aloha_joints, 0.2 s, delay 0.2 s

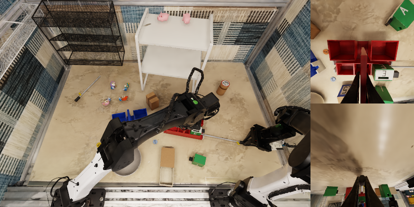R joints -36 100 55 -56 -17 64, 220 -408 28, 2 34 -94, -98 21 5, 13. L joints -60 140 133 -71 -12 -47, 290 -129 89, 26 -6 -96, -20 -98 1, 8. Camera -2 0 744, 52 1 -86, 0 -100 -1
[-1.054, 2.448, 2.318, -1.241, -0.212, -0.829, 0.09, -0.635, 1.741, 0.958, -0.969, -0.300, 1.122, 0.14]

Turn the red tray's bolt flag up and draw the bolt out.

[-1.052, 2.448, 2.315, -1.265, -0.208, -0.846, 0.00, -0.700, 1.781, 1.022, -0.958, -0.281, 1.007, 0.00]
